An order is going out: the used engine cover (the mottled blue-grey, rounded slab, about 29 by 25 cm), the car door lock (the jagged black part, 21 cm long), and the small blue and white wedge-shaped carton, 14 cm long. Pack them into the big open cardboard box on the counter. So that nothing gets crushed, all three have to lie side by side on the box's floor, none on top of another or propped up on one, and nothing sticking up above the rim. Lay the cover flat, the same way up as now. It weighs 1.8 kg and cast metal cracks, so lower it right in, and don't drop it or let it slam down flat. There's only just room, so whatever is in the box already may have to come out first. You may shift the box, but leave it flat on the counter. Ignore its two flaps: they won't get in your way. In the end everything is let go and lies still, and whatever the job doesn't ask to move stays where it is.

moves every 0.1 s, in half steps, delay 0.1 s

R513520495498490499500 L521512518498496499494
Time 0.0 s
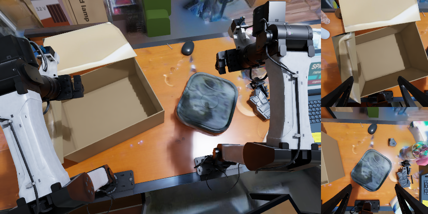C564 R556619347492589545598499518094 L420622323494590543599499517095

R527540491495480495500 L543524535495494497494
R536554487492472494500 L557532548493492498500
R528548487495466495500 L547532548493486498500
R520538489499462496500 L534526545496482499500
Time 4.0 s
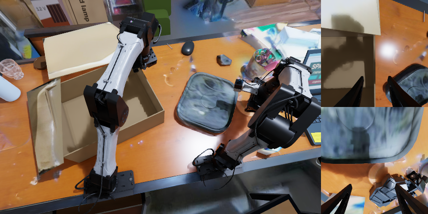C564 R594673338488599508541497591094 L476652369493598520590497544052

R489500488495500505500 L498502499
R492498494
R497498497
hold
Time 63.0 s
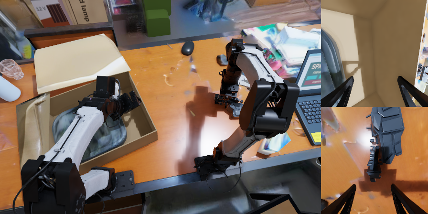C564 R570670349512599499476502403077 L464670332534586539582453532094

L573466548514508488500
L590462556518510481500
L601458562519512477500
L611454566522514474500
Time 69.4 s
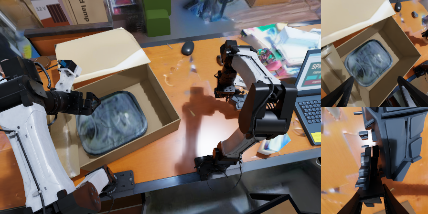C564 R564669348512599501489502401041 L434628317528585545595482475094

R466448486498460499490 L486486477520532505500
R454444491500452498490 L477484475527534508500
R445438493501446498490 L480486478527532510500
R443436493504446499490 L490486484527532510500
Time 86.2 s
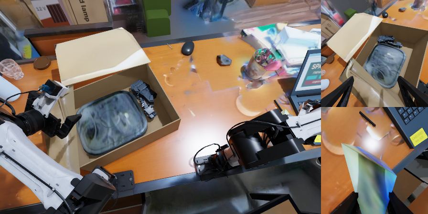C564 R617660303513598517586497449049 L423623309530570565581517444094

R451452576498450509490
R456464564499460506490
R457468562499462504490
R458468566500462502490
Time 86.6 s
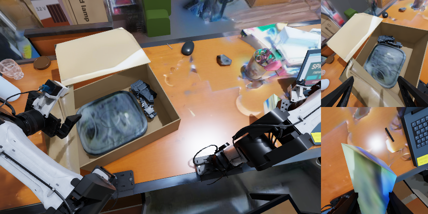C564 R611655315506598518596500471049 L423623309530570565581517444094

R460468563500464500490
R458470564502464500490
R454470563500464500490
R455472560500466500490
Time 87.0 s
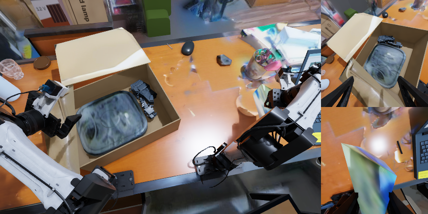C564 R603652326502598519600500491049 L423623309530570565581517444094

R451470559500464500490
R446470556502464500490
R445470553502466500490
R438472550502466500490
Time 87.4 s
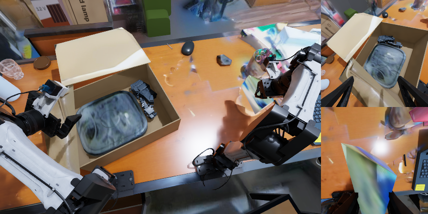C564 R594649336498598519599500511049 L423623309530570565581517444094

R436472549500464500490
R435472547500466502490
R432472541500464500490
R427474536500464500490
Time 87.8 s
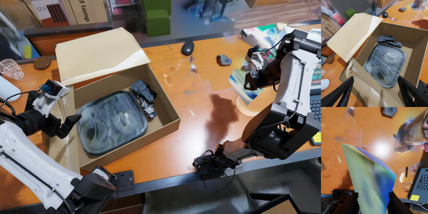C564 R584646344495598519596500529049 L423623309530570565581517444094

R426474533500464500490
R423474529500464500490
R422474525500464500490
R421476521500466500490
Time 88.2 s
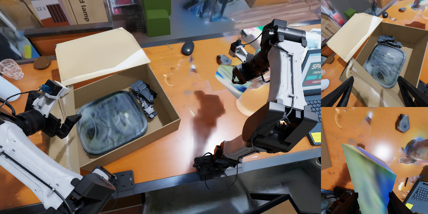C564 R570643350491598517588500547049 L423623309530570565581517444094

R419478516500464500490
R418480512500464500490
R417482508500464500490
R416482502500464502490
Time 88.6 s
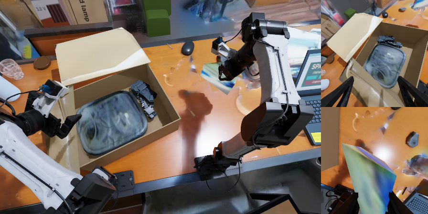C564 R556641352488598515577500564049 L423623309530570565581517444094

R415484496500464502490
R418484491500466502490
R414486486502464501490
R415486482502464501490
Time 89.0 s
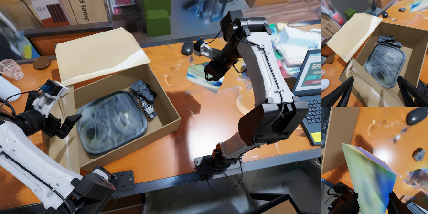C564 R542640351486598512564500577049 L423623309530570565581517444094

R417486481502464501490
R420488474502464501490
R419488470502464501490
R423488469500464502490
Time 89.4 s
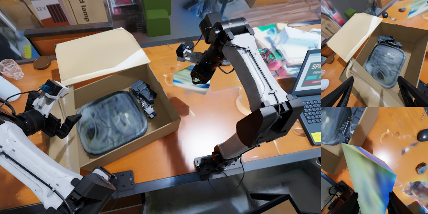C564 R528640347484598509548500588049 L423623309530570565581517444094

R423488463500464502490
R425490461500464502490
R426490458500464502490
R428490452500464502490
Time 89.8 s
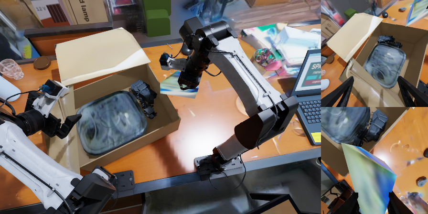C564 R515640340482598505530500596049 L423623309530570565581517444094

R430490449500464502490
R432490449500464502490
R437490443500464502490
R444490446500466502490
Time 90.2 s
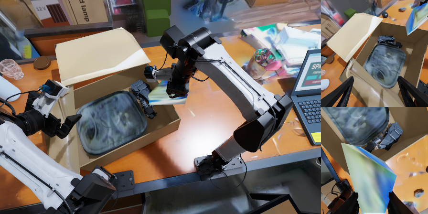C564 R504640331482598502511500599049 L423623309530570565581517444094

R451490450500470502490
R459490459500474502490
R469490466500478502490
R474490471500480502490
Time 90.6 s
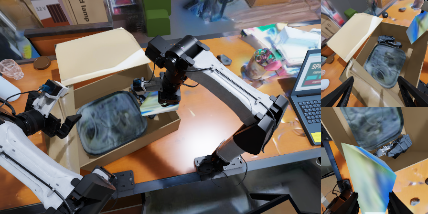C564 R497640323482598499496500600049 L423623309530570565581517444094

R478490477500480502490
R481490480500482502490
R484490483500484502490
R484490483500486502490
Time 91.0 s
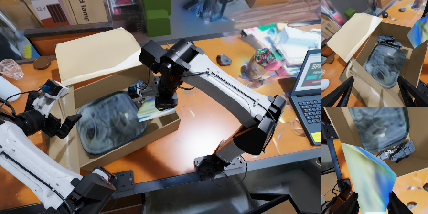C564 R494640320482598498489500599049 L423623309530570565581517444094

R484490483500486502490
R484490483500484502490
R487490489499488502490
R492490494499492502490
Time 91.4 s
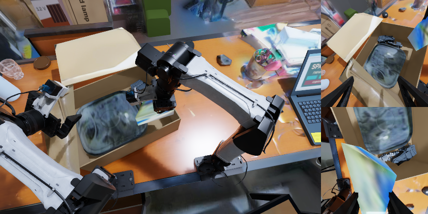C564 R493640318482598497483500599049 L423623309530570565581517444094

R495490495499494502490
R495488497500494502490
R495488497
R495488497
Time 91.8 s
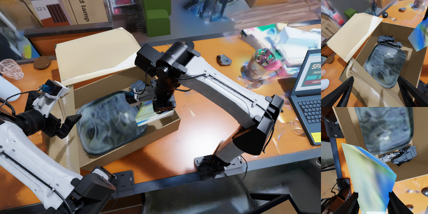C564 R492640318482598497482500598049 L423623309530570565581517444094

R495492497
R497498497
hold
hold
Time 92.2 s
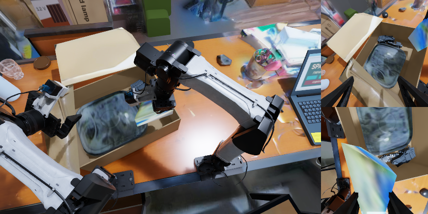C564 R492639317482598497480500598049 L423623309530570565581517444094

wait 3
R502502500500492500490
R504504499498482500490
R508516498496470499490
R512528499495464497490
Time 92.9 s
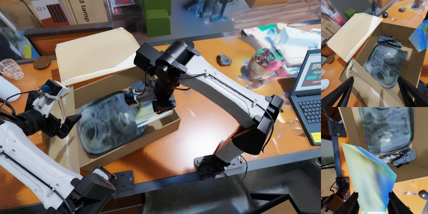C564 R492639317482598495473500596049 L423623309530570565581517444094

R513556501490470494490
R515582503486480491490
R512588505484490492490
R506592509484496494490
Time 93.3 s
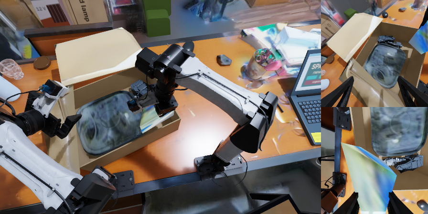C564 R494648316488598487461508592049 L423623309530570565581517444094

R505590511485498496490
R506570507489500497490
R504570507491500498490
R503566503
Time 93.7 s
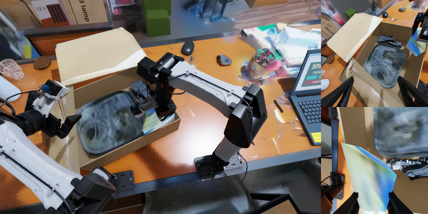C564 R494660317491598481461514591049 L423623309530570565581517444094

R505556503
R505556503
R503550505496502501490
R505550503
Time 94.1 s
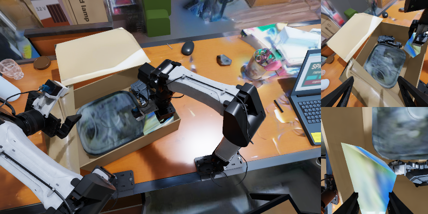C564 R493667317490597480460514590049 L423623309530570565581517444094

R507540502
R508536500
R508530500
R512532497
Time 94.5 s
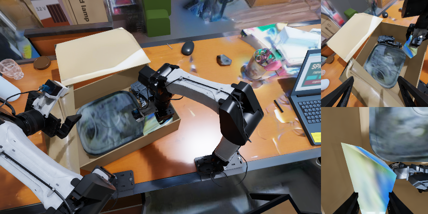C564 R493671318489597480460514590049 L423623309530570565581517444094

R512532497495502497490
R514534497495502497490
R512534497495504497490
R514526497495504497490
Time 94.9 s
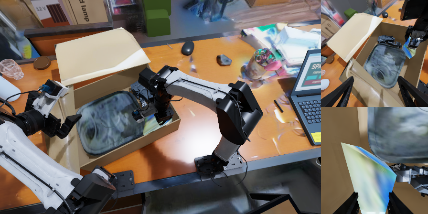C564 R493674318489597480459514590049 L423623309530570565581517444094

R512520497497504497490
R514514497497504497490
R515514494495504495490
R515514494495504495490
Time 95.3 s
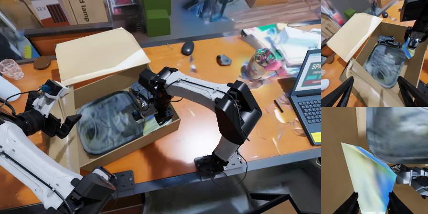C564 R492675319489597480459514590049 L423623309530570565581517444094

R517514494495504495490
R515512494495504495490
R509508496
R503502497
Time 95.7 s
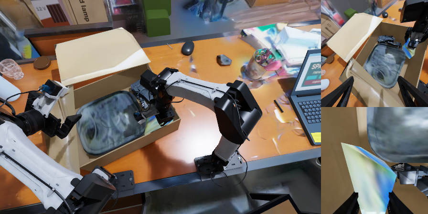C564 R494676318490597479461516590049 L423623309530570565581517444094

hold
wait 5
R501502498500500500514
R501504498500500500513
R503480503500498500512
